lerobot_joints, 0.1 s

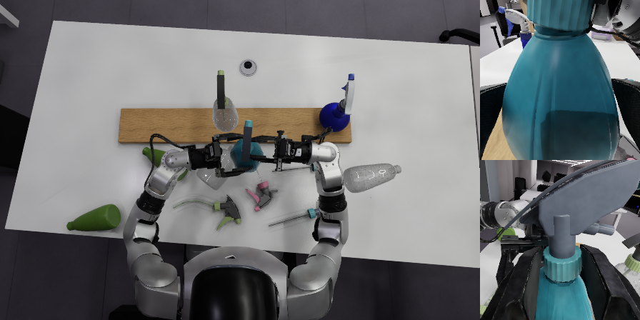R joints -31 -30 4 -1 33 20 72, 297 -27 229, 8 100 2, 98 -8 16, 28. L joints -30 32 -23 -4 -39 19 -51, 297 -21 174, 17 -98 -8, -99 -17 0, 73. Camera 140 -20 859, 20 2 -98, 1 -100 -2
{"right_j1.pos": -31.1, "right_j2.pos": -30.3, "right_j3.pos": 3.6, "right_j4.pos": -0.7, "right_j5.pos": 33.3, "right_j6.pos": 19.8, "right_j7.pos": 72.5, "right_grip.pos": 35, "left_j1.pos": -29.5, "left_j2.pos": 31.6, "left_j3.pos": -23.3, "left_j4.pos": -3.6, "left_j5.pos": -38.7, "left_j6.pos": 19.3, "left_j7.pos": -50.8, "left_grip.pos": 94}

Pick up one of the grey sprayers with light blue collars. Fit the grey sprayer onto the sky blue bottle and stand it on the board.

{"right_j1.pos": -31.5, "right_j2.pos": -31.3, "right_j3.pos": 4.0, "right_j4.pos": -1.2, "right_j5.pos": 37.5, "right_j6.pos": 28.2, "right_j7.pos": 69.8, "right_grip.pos": 0, "left_j1.pos": -29.4, "left_j2.pos": 31.7, "left_j3.pos": -23.4, "left_j4.pos": -3.6, "left_j5.pos": -38.7, "left_j6.pos": 19.5, "left_j7.pos": -50.8, "left_grip.pos": 43}
